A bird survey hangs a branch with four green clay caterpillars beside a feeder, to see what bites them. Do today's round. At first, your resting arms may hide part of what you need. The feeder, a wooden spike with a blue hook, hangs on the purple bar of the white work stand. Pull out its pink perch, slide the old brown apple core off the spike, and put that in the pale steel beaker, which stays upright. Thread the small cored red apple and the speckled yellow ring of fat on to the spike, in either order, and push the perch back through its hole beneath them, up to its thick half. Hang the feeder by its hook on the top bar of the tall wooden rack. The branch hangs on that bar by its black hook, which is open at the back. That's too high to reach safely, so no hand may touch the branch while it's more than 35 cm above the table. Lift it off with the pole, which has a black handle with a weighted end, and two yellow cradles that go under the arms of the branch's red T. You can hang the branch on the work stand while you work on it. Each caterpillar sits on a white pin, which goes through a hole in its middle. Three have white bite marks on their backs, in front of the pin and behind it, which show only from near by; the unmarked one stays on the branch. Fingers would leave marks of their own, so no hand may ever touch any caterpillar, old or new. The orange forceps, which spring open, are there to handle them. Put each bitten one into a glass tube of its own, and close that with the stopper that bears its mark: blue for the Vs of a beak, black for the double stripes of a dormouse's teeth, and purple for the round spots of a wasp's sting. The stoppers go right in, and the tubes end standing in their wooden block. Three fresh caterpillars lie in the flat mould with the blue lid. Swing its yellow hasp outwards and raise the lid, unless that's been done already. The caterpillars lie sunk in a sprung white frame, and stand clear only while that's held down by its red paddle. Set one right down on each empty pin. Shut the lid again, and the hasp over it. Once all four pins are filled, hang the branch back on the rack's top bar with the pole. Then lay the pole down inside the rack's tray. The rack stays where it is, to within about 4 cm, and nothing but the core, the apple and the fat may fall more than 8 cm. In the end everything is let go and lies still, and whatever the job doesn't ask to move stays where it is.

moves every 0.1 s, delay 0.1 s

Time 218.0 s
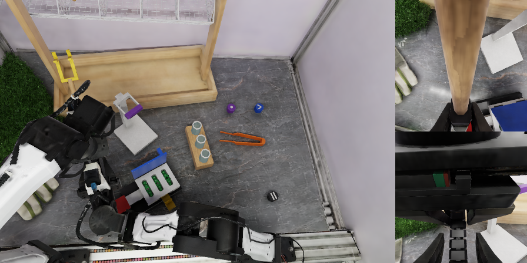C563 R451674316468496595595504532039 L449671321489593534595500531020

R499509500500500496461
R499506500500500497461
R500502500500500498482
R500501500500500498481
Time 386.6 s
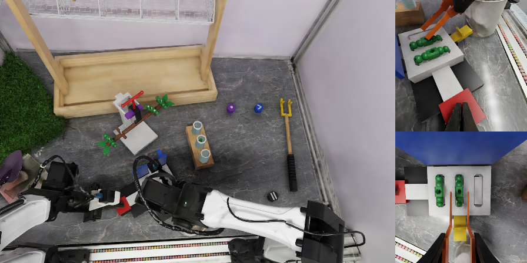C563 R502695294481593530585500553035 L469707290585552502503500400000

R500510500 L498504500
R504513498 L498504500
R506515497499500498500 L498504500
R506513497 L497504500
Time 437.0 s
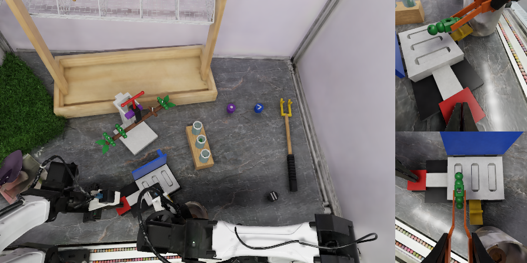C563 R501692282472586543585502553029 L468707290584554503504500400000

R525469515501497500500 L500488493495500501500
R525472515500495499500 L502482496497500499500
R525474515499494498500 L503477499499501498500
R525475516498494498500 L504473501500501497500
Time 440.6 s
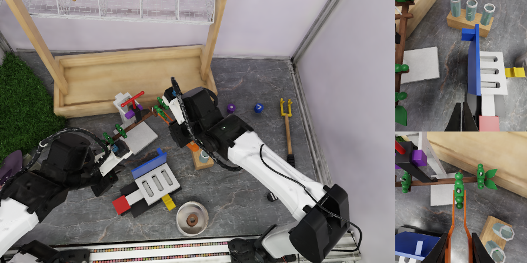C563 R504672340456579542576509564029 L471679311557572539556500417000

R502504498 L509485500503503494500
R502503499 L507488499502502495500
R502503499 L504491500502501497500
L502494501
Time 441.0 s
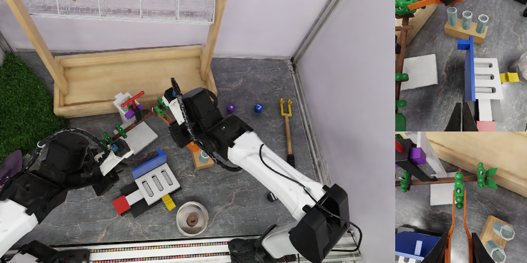C563 R505673340456580541576509564029 L473676311562568539554499416000

L501497501
L500498501
hold
hold
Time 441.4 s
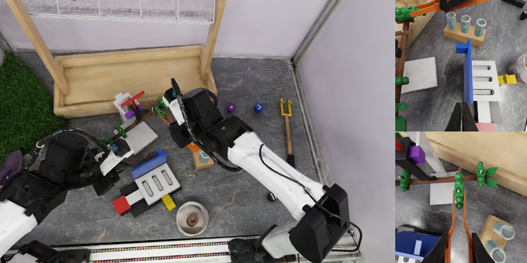C563 R505673340456580541576509564029 L473675311563567539553499415000

hold
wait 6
R494499504 L502504504501500500500
R489498508 L506508507503500499500
R484497515 L508513508
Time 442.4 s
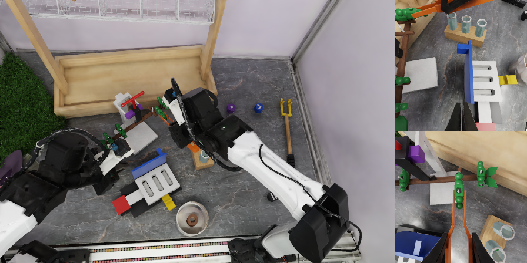C563 R504674340457580541576509564029 L474674312563566540554500416000

R481492519 L508520507
R483491518 L506527502498500501500
R485493514 L505529498496500501500
R490498508 L507523491496499501500
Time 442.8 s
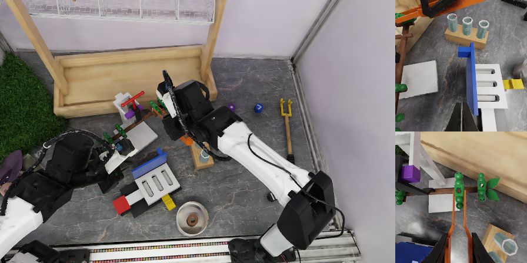C563 R500674346456580541576509564029 L476678313563566541553501415000

R493502504 L508517485497497501500
R495500502 L511513480498497501500
R496497502 L511511478499497500500
R496497502 L511514478
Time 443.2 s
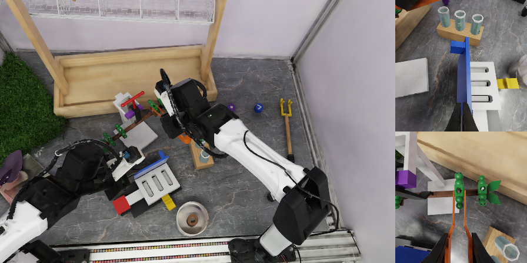C563 R499675347457581540576509564029 L480681308563567539553500415000

R495497502 L510517479499497499500
R495497501 L509520482
R495497501 L509521483500497499500
R496497502 L509523486501498499500
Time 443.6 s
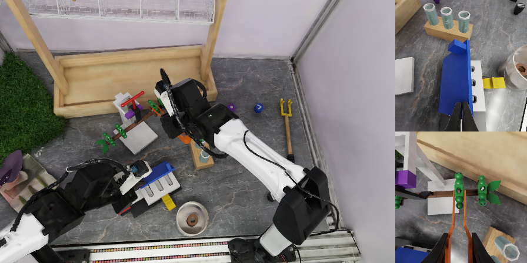C563 R499675347457581540577509564029 L485685301564567539552500415000

R496497502 L509524488501498498500
R496497501 L507524491501498498500
R497496501 L505524494
R497496500 L503519497
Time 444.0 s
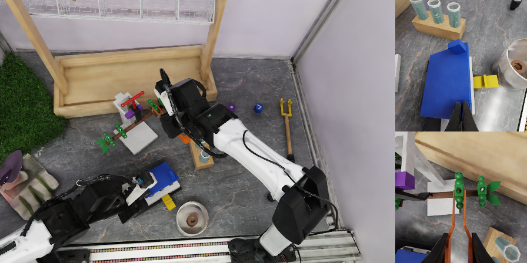C563 R499676347457581541577509563029 L488692296565566539552500414000

R498496500 L501517498
R499497500 L499516498
R499498500 L498518497
L497518497499499502500
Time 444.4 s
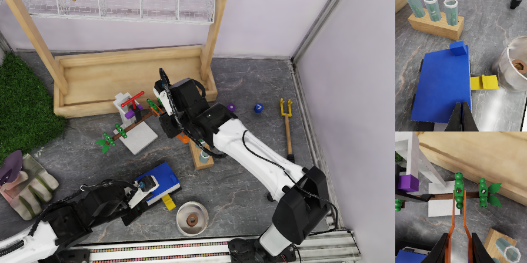C563 R498675347456580541577509564029 L489694295565564540553499415000

L496517497498499503500
L495518497498500503500
L494519496498500503500
L493519496498500503500
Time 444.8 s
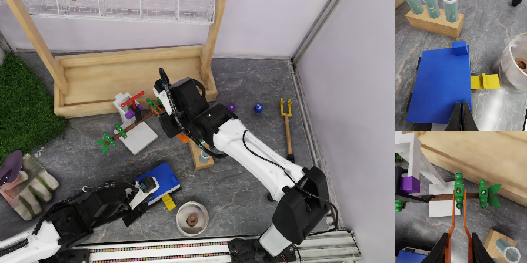C563 R498675347456580541576509564029 L490696295565565540553499415000

L494516496498500503500
L495514497
L495513497
L495512497
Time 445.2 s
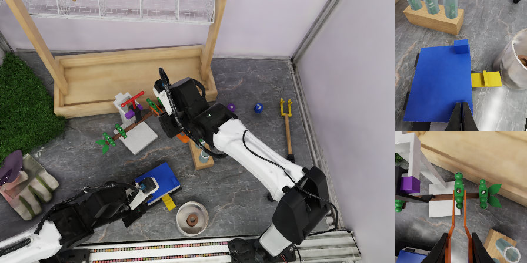C563 R498675347456580541576509564029 L489697295564565539553499415000

L494512497
L495512497
L495511498
L497507499
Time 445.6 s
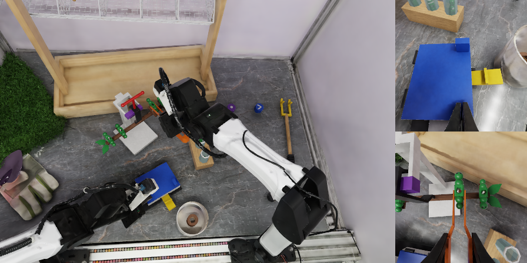C563 R498675347456580541577509564029 L488699294564566539553499415000

L498502500
L499502499
L499502499
L499502499
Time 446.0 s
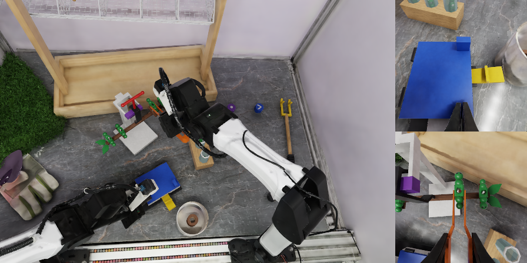C563 R498675347456580541577509564029 L488700294564567539553499415000

L498502499
L499502499
L499502499
L499502499
L498502499
L499502499
R500502500 L499494499
R500504500 L498487499
R500504500 L498475499
R500504500 L501463500501499500500
R500505500 L508453496505494495500
R500507500 L512451490508489492500
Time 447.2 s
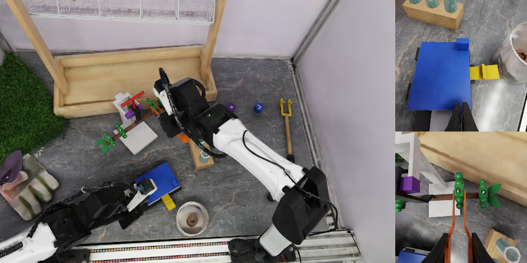C563 R498675347456580541577509564029 L487695293563568539553499415000

R500508500 L513460485509484489500
R500509500 L511465489510478487500
R500509500 L510475494511474485500
R500510501 L511481496512471483500
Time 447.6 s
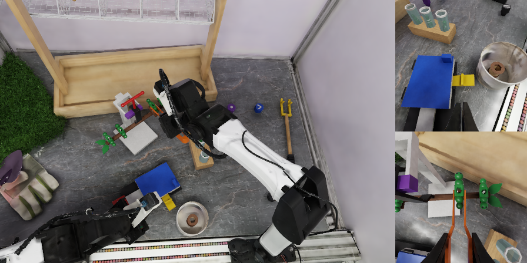C563 R498676348456580542576509564029 L493686283563559550559504419000

R500513501 L510498498513470481500
R499514501 L510508498513470480500
R499512501 L506500505510475481500
R500511500 L509496505509477477500
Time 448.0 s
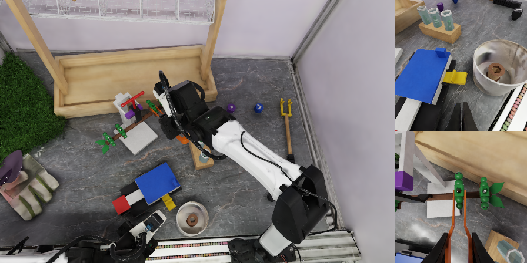C563 R498678348456580541577509564029 L496696277554551567572513432000

R500510499 L512495504508479475500
R501511499 L511508498508482479500
R501509499 L508501499506486482500
R500505500 L509495503504488481500
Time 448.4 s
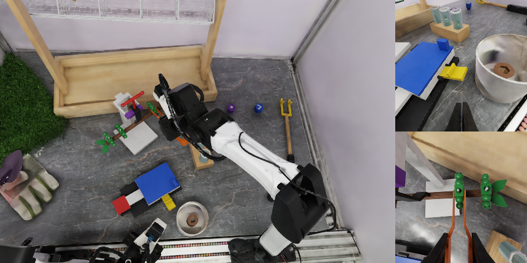C563 R498681347456580541577509564029 L497703277549539578582511443000

R500504500 L510494504503489482500
R500503500 L509501503502491486500
R501503500 L509501502502493489500
R501504499 L510496503501494489500
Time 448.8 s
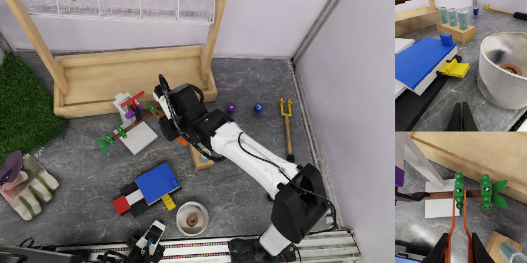C563 R498680348456580541576509564029 L498706278546534582586507449000

R501504499 L511494504501496490500
R501502500 L510495505501496491500
R500501500 L509497506501497493500
L508498507501497494500
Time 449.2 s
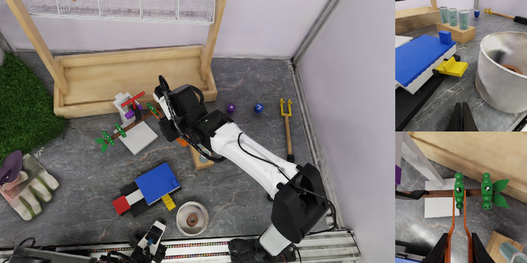C563 R498681347456580541577509564029 L499708278546531583587503451000

L508497506501497495500
L507495504501498495500
L507494502501498496500
L507494502501499496500
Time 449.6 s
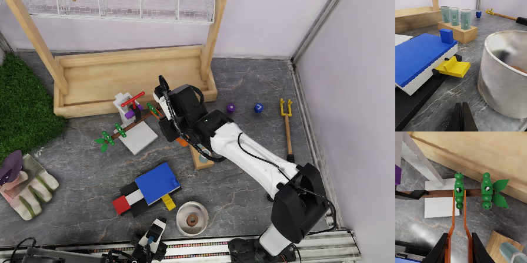C563 R498681347456580541577509564029 L500709279545530584588502452000

L506495502501498497500
L505495502501498497500
L505495502501498498500
L503496502
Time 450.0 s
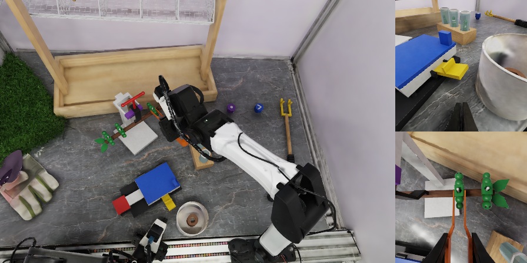C563 R498681347456580541577509564029 L501708279546529584588500452000

L501497502
hold
hold
hold
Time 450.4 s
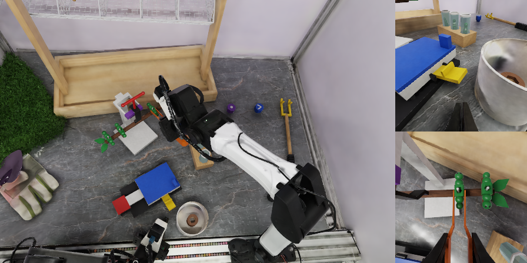C563 R498681347456580541577509564029 L501707280545528585588500453000

hold
hold
R500500500500500500506 L505501504500501499500
R501500500500500500506 L510502509
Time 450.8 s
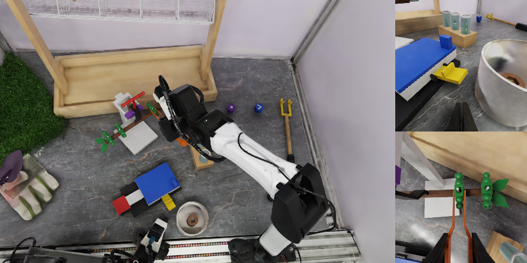C563 R498681347456580541577509564030 L501707280545528585588500453000

R501496499 L512504512
R502491498499500499500 L515503511499504498500
R505485495 L514502510498504498500
R507478492501500500500 L513501510498504498500
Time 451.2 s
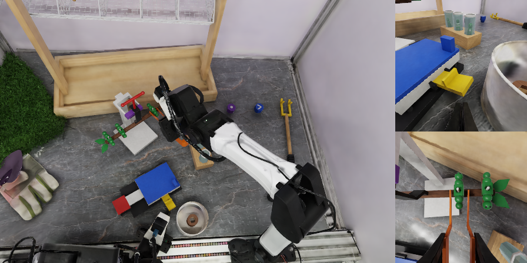C563 R498682347457580541577509564035 L502709285542527586590502456000

R516475486 L510496505498504499500
R525470479 L506493501499504501500
R538472484503501502500 L504489498499504501500
R545479492503503501500 L504484499499504500500
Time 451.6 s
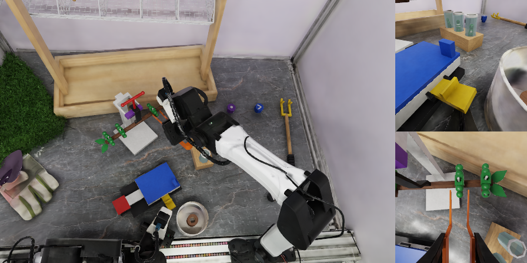C563 R502679343457581540577509564035 L504708288542528586590502456000

R544487501503503500500 L503485499498504499500
R543494504502502499500 L501487500498503499500
R541494504503501500500 L500488501499503499500
R544492506504501501500 L499488502499503499500
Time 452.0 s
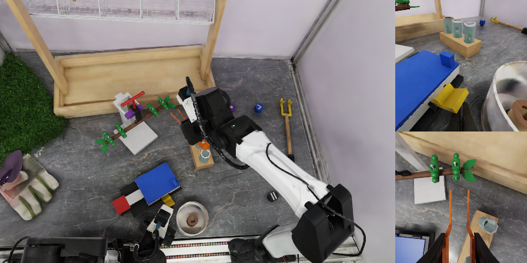C563 R515678344460581544581508559035 L504704289543528586589501455000

R531489503505500501500 L500491501499503499500
R528488505506499502500 L500491501499504499500
R530490506507499502500 L499492502499504500500
R538492507507500502500 L498491503499504500500
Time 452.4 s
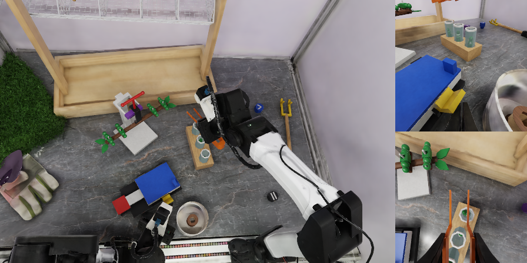C563 R527679347463581545583507555035 L504702290543527586589501455000

R530489506507501502500 L499492502499503499500
R526492504508500502500 L499493502499503499500
R527497503508501502500 L497494503498503500500
R534502502508502501500 L496492505498503499500
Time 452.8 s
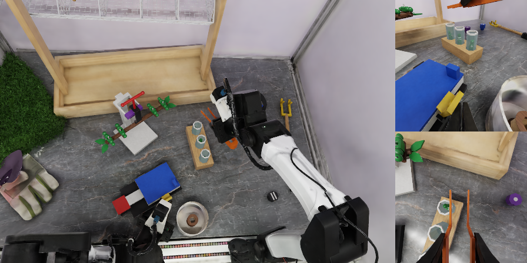C563 R539683348465580549585506552035 L503700292544527585589501454000

R527496505508502501500 L497493503
R520500502510502501500 L497497501
R517506499511503501500 L497499501
R521515495510505501500 L496499503499502500500
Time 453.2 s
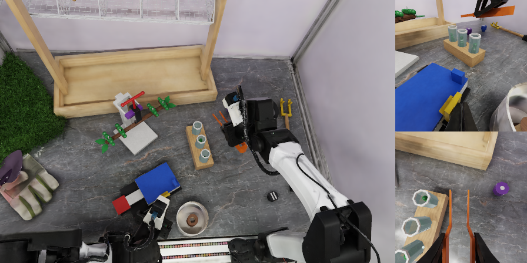C563 R548688348468580552588505547035 L502698293544528585589500454000

R518519496511506501500 L498497502
R512519497512507501500 L500496500
R506512500513506501500 L499496499
R503503509515505502500 L499496499
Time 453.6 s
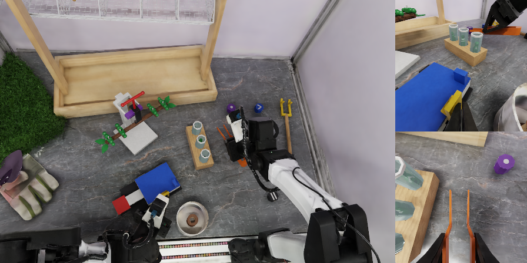C563 R553704341473579554591503541035 L501698294544528585589501454000

R502496518517504502500 L499497499
R500498517515503502500 L499497499
R500504513510502501500 L500497499
R500507508506501501500 L500498499
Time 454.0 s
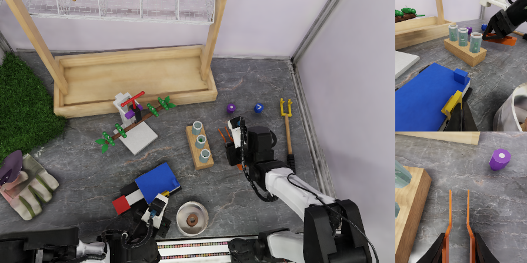C563 R554707343473574562592501538035 L501698294545528585588500453000

R499501508505500501500
R499500507505500501500
R499500506505500501500
R499502504503500501500
